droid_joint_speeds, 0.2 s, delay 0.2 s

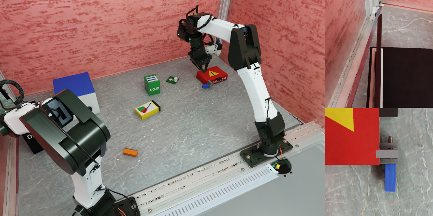R joints 10 132 127 -87 18 97, 440 -283 121, 2 -31 -95, -100 -5 0, 33. L joints 33 80 51 -3 19 11, 376 488 190, 85 18 -50, 20 -98 0, 4. Camera -322 261 701, 68 -30 -67, -41 -91 -1

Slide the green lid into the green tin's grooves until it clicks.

[0.47, 0.47, 0.39, 0.45, 0.54, -0.69, 0.64, 0.01, 0.00, 0.01, 0.00, 0.01, -0.01, 0.73]
